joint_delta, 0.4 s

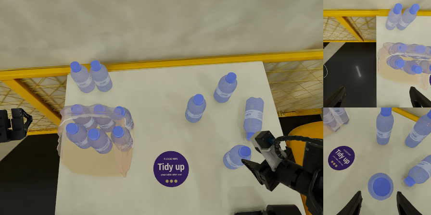R joints -3 34 40 -58 -27 -30, 179 -243 175, 56 42 -71, 59 -80 -1, 53. L joints 13 76 97 -83 7 11, 277 353 309, 48 -1 -88, 0 -100 2, 93. Camera 68 14 821, 39 -3 -92, -7 -100 0

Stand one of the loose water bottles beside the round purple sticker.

R539507457574529547499
